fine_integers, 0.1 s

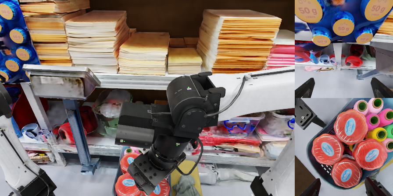R 11 4 -77, 18 24 -95, 74 -67 -3, 74. L 278 577 40, 83 -4 -56, -1 -100 6, 95. Camera -246 -4 305, 84 5 -53, 5 -100 -2
1131,401,-7660,-27151,-11965,-3963,7412,27781,57664,4002,27232,293,14501,9460

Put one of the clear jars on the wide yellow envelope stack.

1406,-82,-8106,-27331,-12127,-4242,7378,27781,57662,4004,27231,292,14502,9460
